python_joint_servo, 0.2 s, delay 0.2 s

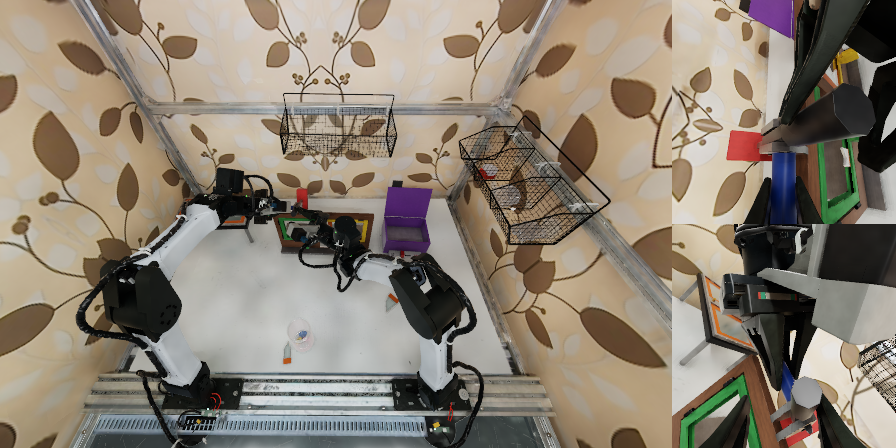R joints 35 114 67 52 -22 -51, 428 72 241, 53 84 9, 48 -39 79, 46. L joints -10 107 95 -33 40 81, 470 111 234, 42 -73 -53, -77 2 -64, 14. Camera -55 -54 801, 63 0 -78, 0 -100 0
right.servo_j([0.611, 1.985, 1.174, 0.904, -0.391, -0.887])
right.gripper.move(0.046)
left.servo_j([-0.178, 1.873, 1.665, -0.568, 0.703, 1.406])
left.gripper.move(0.014)

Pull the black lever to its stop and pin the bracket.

right.servo_j([0.579, 1.891, 1.028, 0.969, -0.393, -0.878])
left.servo_j([-0.180, 1.873, 1.665, -0.564, 0.703, 1.405])
left.gripper.move(0.046)
